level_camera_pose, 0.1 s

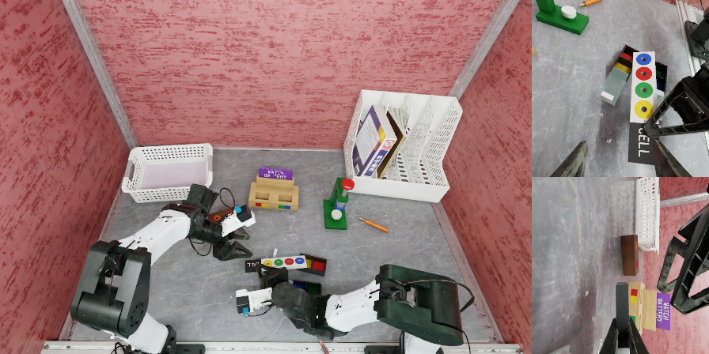R 4 808 341, -54 34 77, -8 -93 36, 10. L -36 767 391, 81 59 -2, 15 -23 -96, 59. Camera 884, 2 77 64, 100 -2 0
R501702335446534577492407536010 L491692348581559498515477404059

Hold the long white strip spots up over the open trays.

R502696340438520576500403526000 L491692348581559498514477404060
